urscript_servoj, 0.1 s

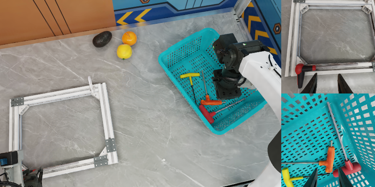R joints -1 115 92 -74 7 96, 354 -329 79, -10 -13 -99, -99 11 8, 35. L joints 7 43 36 -48 9 8, 218 305 129, 59 -8 -80, -7 -100 5, 35. Camera 160 7 774, 34 -8 -94, -20 -98 1
servoj([-0.0094, 2.0007, 1.6120, -1.2935, 0.1287, 1.6722]) # right
rq_move(160) # right
servoj([0.1297, 0.7462, 0.6270, -0.8357, 0.1603, 0.1351]) # left
rq_move(159) # left

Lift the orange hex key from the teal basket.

servoj([-0.0030, 2.0251, 1.5752, -1.2814, 0.1536, 1.7094]) # right
rq_move(157) # right
rq_move(156) # left
